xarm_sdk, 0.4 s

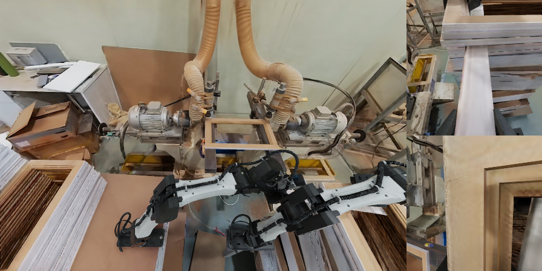R 132 -612 291, 41 -38 -83, -90 2 -45, 39. L 112 -358 269, -12 -89 -44, -99 13 0, 40. Camera -111 -9 849, 66 -2 -75, 1 -100 3
right.set_servo_cartesian([132.0, -611.6, 291.4, -151.8, -19.3, -101.2])
right.set_gripper_position(349)
left.set_servo_cartesian([112.3, -358.1, 268.7, 179.5, -63.9, -97.1])
left.set_gripper_position(364)

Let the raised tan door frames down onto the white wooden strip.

right.set_servo_cartesian([133.6, -615.8, 285.5, -152.6, -20.5, -101.9])
right.set_gripper_position(0)
left.set_servo_cartesian([108.1, -354.1, 267.8, 178.3, -63.1, -96.6])
left.set_gripper_position(0)
